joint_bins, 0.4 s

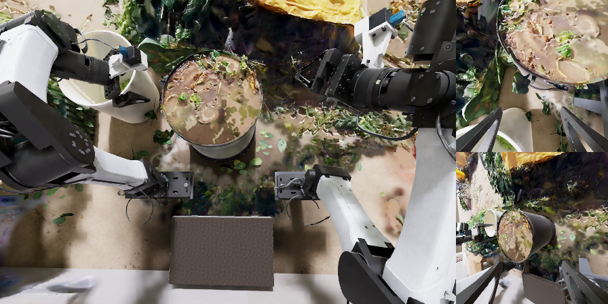R joints -8 55 72 -80 -32 15, 196 -168 463, 45 47 -76, -12 -81 -57, 90. L joints 24 95 71 -77 37 110, 270 241 327, 11 -61 -78, -99 -15 -2, 89. Camera 1 -15 864, 15 5 -99, 1 -100 -5

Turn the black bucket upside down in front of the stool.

128 128 128 128 128 128 243 128 128 128 127 127 127 242
